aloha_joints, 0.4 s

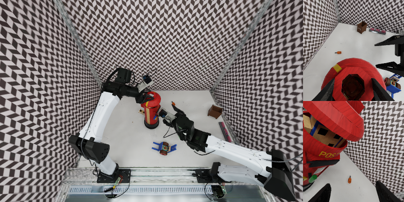R joints 55 74 51 9 38 -37, 312 -37 269, 94 28 -21, 34 -62 70, 71. L joints -17 99 112 -61 46 38, 366 77 347, 24 -82 -52, -96 -29 2, 55. Camera -44 66 797, 63 1 -78, 0 -100 -1
[-0.288, 1.722, 1.959, -1.066, 0.803, 0.664, 0.60, 0.960, 1.300, 0.882, 0.165, 0.660, -0.644, 0.78]

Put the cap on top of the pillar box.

[-0.285, 1.693, 1.871, -0.994, 0.805, 0.667, 0.15, 0.960, 1.300, 0.882, 0.165, 0.660, -0.644, 0.79]
